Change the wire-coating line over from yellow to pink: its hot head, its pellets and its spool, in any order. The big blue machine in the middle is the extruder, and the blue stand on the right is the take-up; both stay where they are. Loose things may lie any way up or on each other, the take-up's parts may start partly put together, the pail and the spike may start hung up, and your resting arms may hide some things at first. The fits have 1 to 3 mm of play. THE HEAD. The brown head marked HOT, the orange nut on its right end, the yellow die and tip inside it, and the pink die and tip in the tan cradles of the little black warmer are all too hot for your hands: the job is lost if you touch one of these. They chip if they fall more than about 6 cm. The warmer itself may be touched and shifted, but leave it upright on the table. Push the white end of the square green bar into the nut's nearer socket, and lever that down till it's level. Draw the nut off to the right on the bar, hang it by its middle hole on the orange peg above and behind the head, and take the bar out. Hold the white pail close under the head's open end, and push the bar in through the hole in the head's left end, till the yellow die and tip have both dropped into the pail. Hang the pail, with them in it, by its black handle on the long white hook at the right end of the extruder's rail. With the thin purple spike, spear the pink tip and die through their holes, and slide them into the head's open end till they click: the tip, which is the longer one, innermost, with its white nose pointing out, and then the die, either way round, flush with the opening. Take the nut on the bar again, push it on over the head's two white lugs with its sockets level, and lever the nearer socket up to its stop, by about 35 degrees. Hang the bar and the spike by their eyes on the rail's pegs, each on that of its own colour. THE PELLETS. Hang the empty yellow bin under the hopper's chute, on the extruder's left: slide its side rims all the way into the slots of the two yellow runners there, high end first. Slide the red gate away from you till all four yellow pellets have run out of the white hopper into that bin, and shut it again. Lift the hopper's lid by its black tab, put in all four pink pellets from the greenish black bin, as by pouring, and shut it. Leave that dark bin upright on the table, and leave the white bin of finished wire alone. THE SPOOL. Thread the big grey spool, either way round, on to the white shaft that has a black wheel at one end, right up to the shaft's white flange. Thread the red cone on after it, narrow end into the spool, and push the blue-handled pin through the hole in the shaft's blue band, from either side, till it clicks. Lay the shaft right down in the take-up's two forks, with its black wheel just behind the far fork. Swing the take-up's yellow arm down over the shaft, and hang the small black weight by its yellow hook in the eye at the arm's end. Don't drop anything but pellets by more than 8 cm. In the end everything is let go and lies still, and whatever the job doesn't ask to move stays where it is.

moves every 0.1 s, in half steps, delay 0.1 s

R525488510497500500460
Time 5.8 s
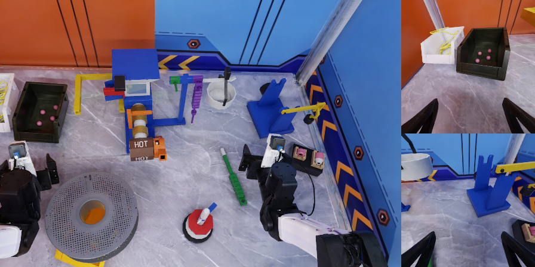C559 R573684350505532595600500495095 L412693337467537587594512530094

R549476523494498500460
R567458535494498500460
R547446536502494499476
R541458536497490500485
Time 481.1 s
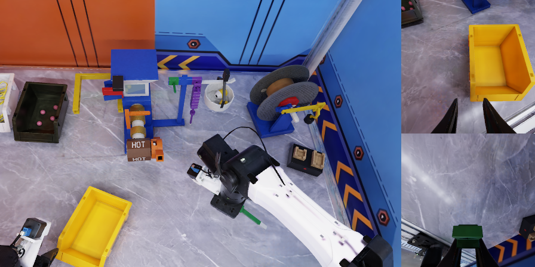C559 R545679308510599512554484582020 L441684279524574563594500465037

R451424569539524548490
R443414578543526550490
R436410585547526552490
R436412585547528552490
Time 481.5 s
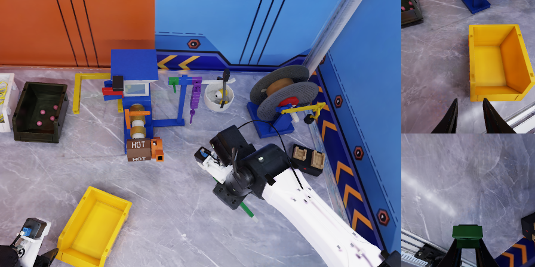C559 R542672315496597525568484571020 L441684279524574563594500465037

R430418584548528549490
R423418588548528546490
R415420595549530545490
R411422599549530545490
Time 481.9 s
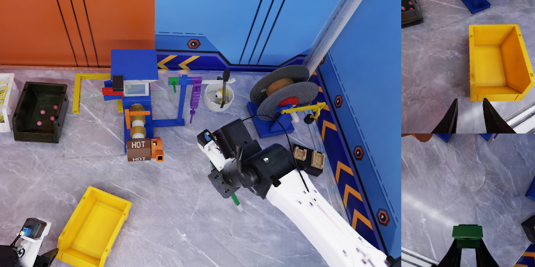C559 R537668322489592537578485560020 L441684279524574563594500465037

R410426604549532545490
R413428607551534543490
R411420608553534546490
R409410608556536547490
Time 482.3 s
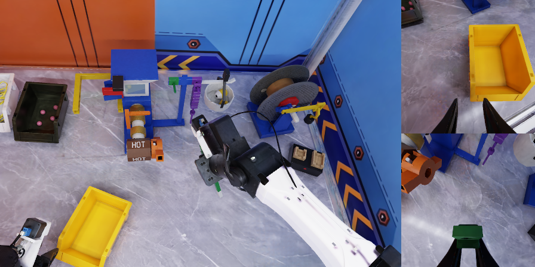C559 R528667331486586550588487546020 L441684279524574563594500465037

R427410590549526542490
R425410591552526542490
R424410592555528542490
R416424599559532541490
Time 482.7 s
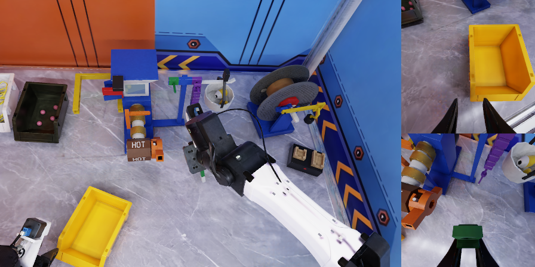C559 R522665340486577562594490533020 L441684279524574563594500465037

R414432599559532541490
R433428582551526538490
R445428577550522536490
R452428573547520533490
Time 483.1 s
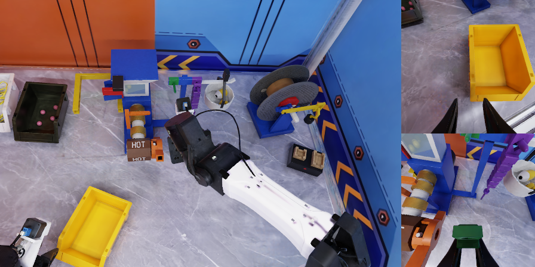C559 R514667348489567573597492521020 L441684279524574563594500465037

R451434572544518533490
R455440558539514530490
R462436554534510527490
R469430550531506526490
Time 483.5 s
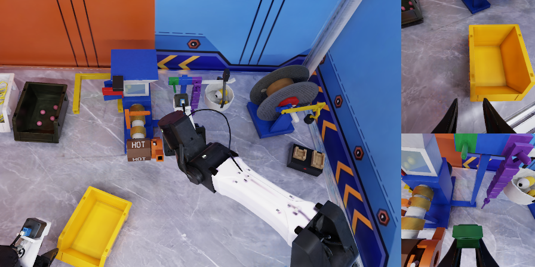C559 R512668354492561579599494514020 L441684279524574563594500465037

R471432549528504523490
R471432549528504523490
R474430552527504522490
R475428553527502522490
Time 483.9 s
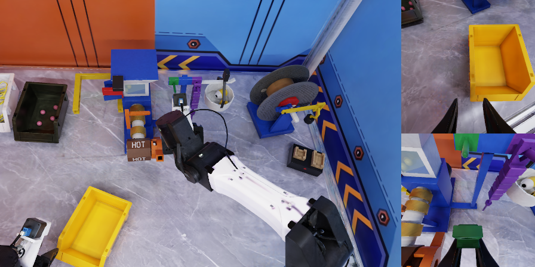C559 R512671356493561579599494514020 L441684279524574563594500465037

R474426552528502523490
R473424545528500523490
R470424539527500522490
R468422536527498522490
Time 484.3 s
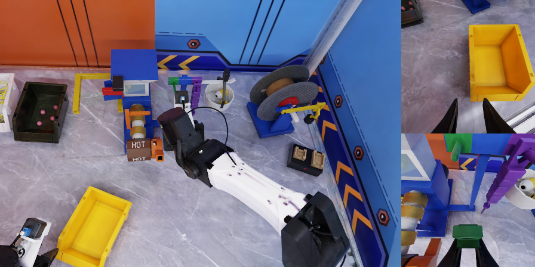C559 R512671358494561579599494512020 L441684279524574563594500465037

R466422534525498523490
R469424535525498523490
R468424533525498523490
R471432531523498520490
R476446524520498517490
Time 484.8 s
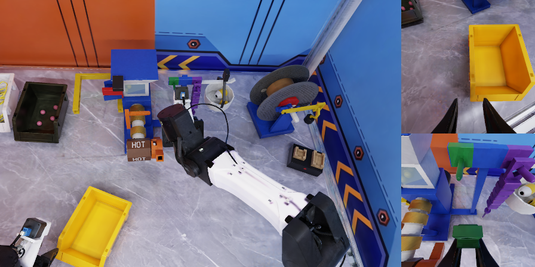C559 R510666360491556582599498512020 L441684279524574563594500465037

R483462517516500513490
R488476510511500509490
R492486507507500505490
R497492503
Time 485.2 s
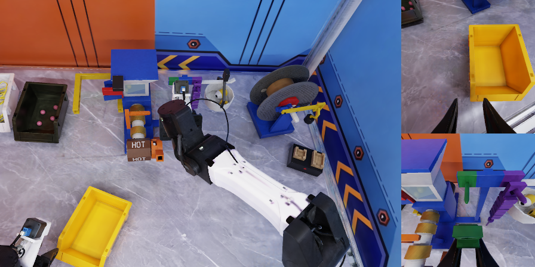C559 R508662362488551585599502512020 L441684279524574563594500465037

R497496500
hold
hold
hold
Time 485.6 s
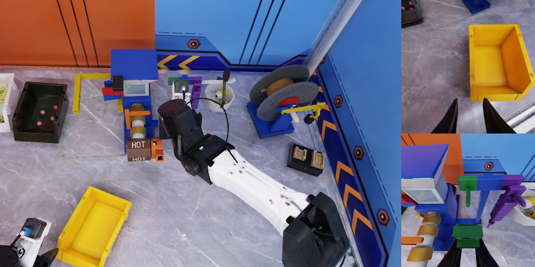C559 R508661363488550586599503512020 L441684279524574563594500465037

R500504506
R499506511
R497506518502502496490
R497506518
R500506518
R503504519
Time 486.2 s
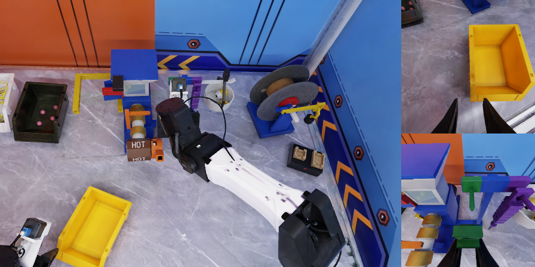C559 R507662364488550586599502513020 L441684279524574563594500465037

R506502522
R504502517
R505502512
R504502507
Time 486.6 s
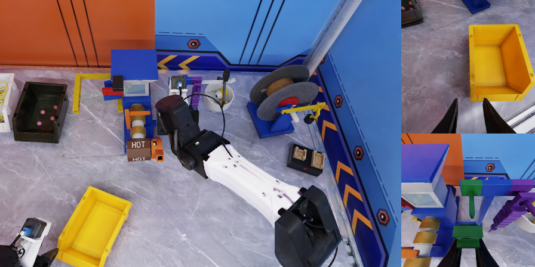C559 R507662366489550586599501512020 L441684279524574563594500465037

R504502505
R504502505
R504502505
R504502505
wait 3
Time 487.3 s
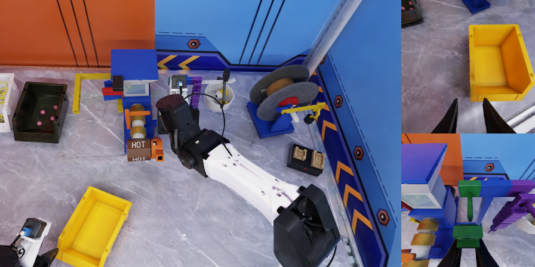C559 R507663367489550586599501512020 L441684279524574563594500465037

hold
R500500503
R501500507
R499502511
R500504513
R499504514
R498504513
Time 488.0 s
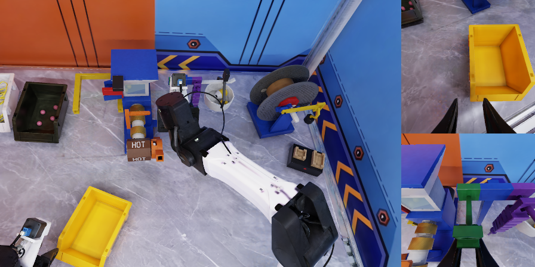C559 R507663369490550586599501511020 L441684279524574563594500465037

R497502515
R495502515
R495502512
R493504514
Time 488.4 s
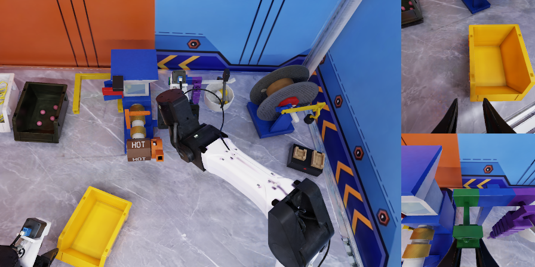C559 R508663372491549587599500510020 L441684279524574563594500465037

R493506514
R493504514
R492506512
R492508512
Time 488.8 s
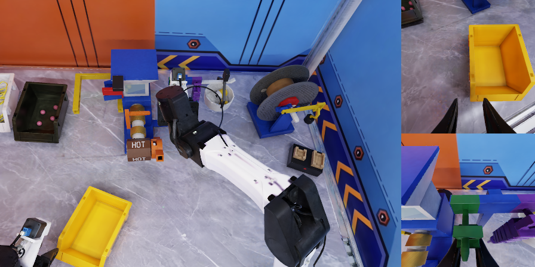C559 R508664374492549587600500510020 L441684279524574563594500465037

R491508511
R492508507
R493506501
R493506498
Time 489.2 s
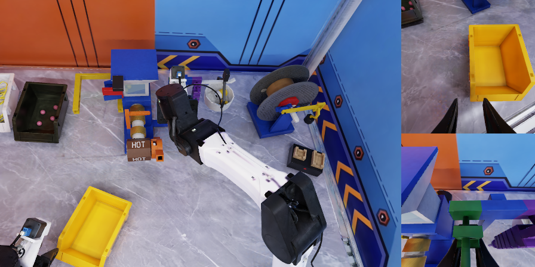C559 R507664376491549587600500510020 L441684279524574563594500465037

R495506497
R494506500
R496506498
R496504498
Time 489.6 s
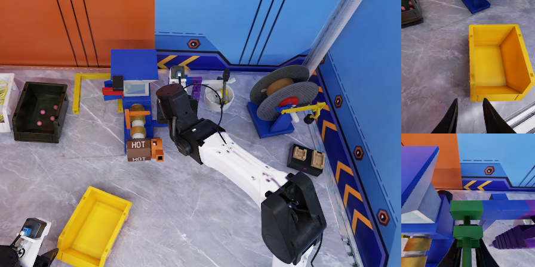C559 R507665376490549586599501511020 L441684279524574563594500465037

R497502497
hold
hold
hold
R499502498500500500523
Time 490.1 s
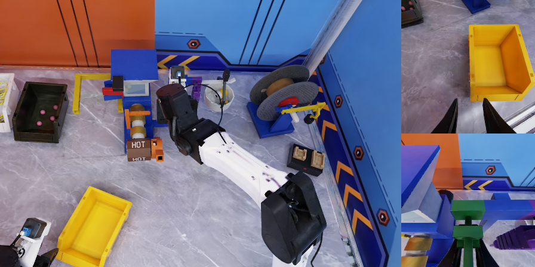C559 R507665376490550586599501511020 L441684279524574563594500465037

R499502498499500498523
R500502497499500498517
R500504497
R500504497
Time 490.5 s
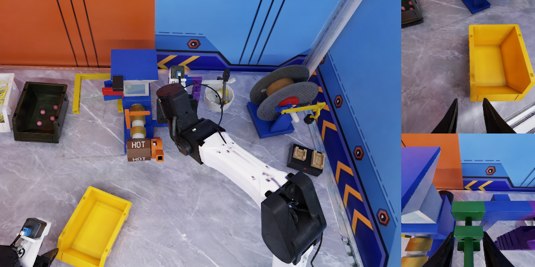C559 R507664376489549586599501511041 L441684279524574563594500465037

R500504497
R500504497
R502504499
R502504499
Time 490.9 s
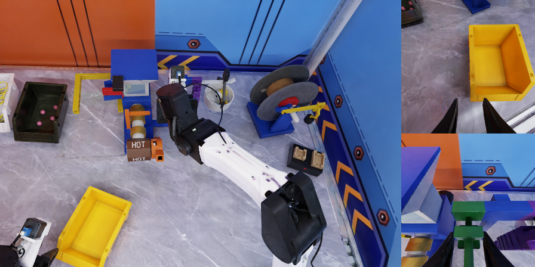C559 R507664376489549586599501511041 L441684279524574563594500465037

R502504499
R502504499
hold
hold
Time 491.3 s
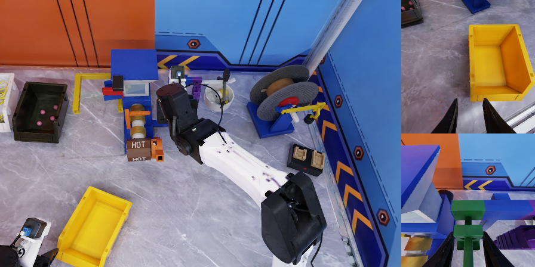C559 R507665376490550586599501511041 L441684279524574563594500465037

hold
hold
hold
hold
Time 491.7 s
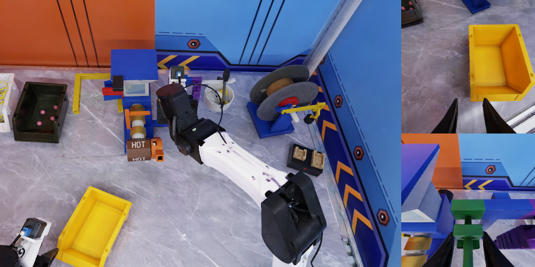C559 R507665376490550586599501511041 L441684279524574563594500465037

hold
hold
hold
hold
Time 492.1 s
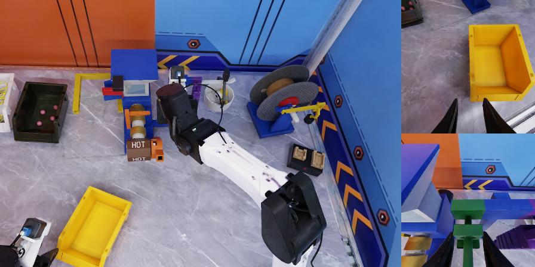C559 R507665376490550586599501511041 L441684279524574563594500465037

hold
hold
hold
hold
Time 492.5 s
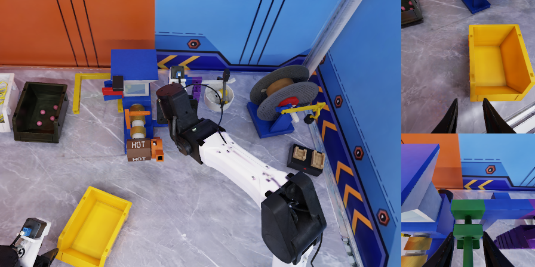C559 R507665376490550586599501511041 L441684279524574563594500465037

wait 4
R500492479 L507516508498498501500
R500484460 L513526515
R505480454 L514532519
R508474448 L508530525501492502500
R515462453 L507520526506492500500
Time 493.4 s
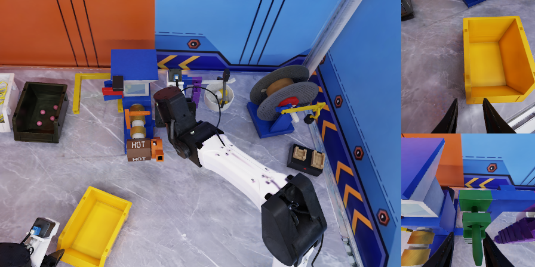C559 R505665372489551585599499513041 L444689280524577560593500463037

R518462460503502503500 L504516526507492499500
R518470466 L503510521507494499500
R516482473 L500508521507494499500
R513490478 L499510520504494499500
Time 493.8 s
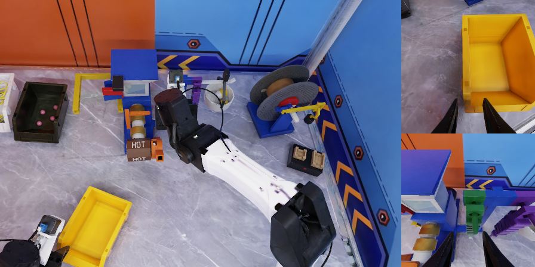C559 R506660369488550586599500513041 L445692282524576561593500463037

R513494481 L497514518504494499500
R513494481 L499514517
R513492481 L500514516
R513492481 L500508513
